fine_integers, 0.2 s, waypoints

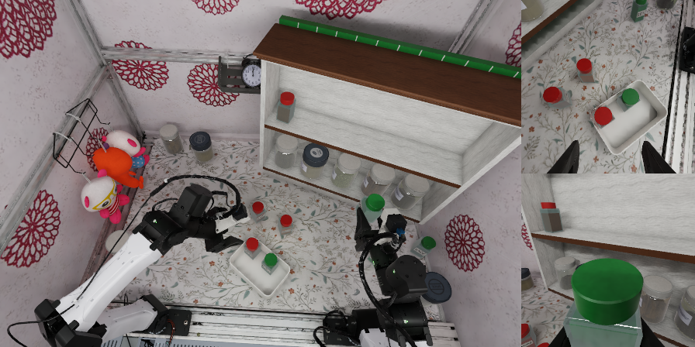R 240 -274 348, 99 12 0, 12 -99 -1, 46. L 208 68 249, 21 -68 -70, -96 -28 0, 57. Camera -91 -3 982, 57 2 -82, 5 -100 1
23975,-27413,34755,-21497,-1197,-21512,4556,20768,6848,24873,20308,-15179,8581,5698

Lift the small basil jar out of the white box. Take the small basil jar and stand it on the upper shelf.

24212,-32407,36755,-22863,-222,-21299,2788,20198,8322,21373,21091,-14106,9351,5832
